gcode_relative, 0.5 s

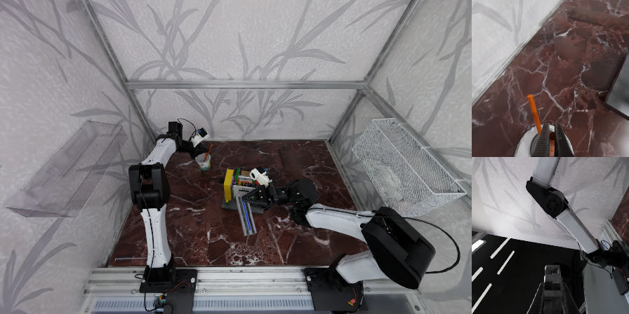R 197 26 284, -17 97 15, 8 17 -98, 16. L 546 208 140, 36 -72 -59, -90 -44 0, 5. Camera -51 61 800, 64 -1 -77, -1 -100 0

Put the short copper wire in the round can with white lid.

T1 G91 G1 X0.0 Y0.0 Z0.0 A0.0 B0.0 C0.0 S0.0
T2 G91 G1 X0.1 Y0.1 Z0.6 A0.0 B0.0 C0.0 S0.0
